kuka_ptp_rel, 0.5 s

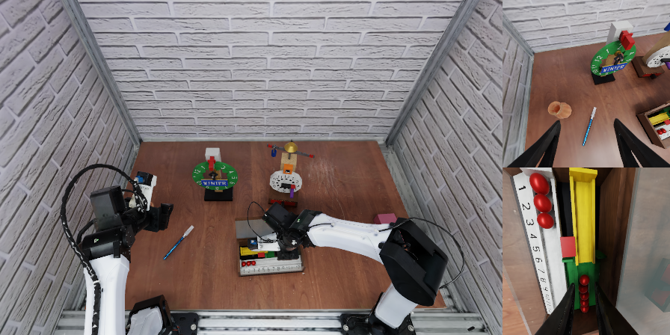R joints 51 98 60 -37 1 -45, 222 -37 50, 16 19 -97, 98 8 18, 27. L joints 18 49 50 -43 23 18, 272 319 239, 76 -17 -63, -21 -98 2, 72. Camera -108 50 896, 62 0 -79, 0 -100 0

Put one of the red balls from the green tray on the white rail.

R: PTP_REL {A1 -0.01, A2 0.55, A3 -0.29, A4 0.89, A5 -0.01, A6 0.00}
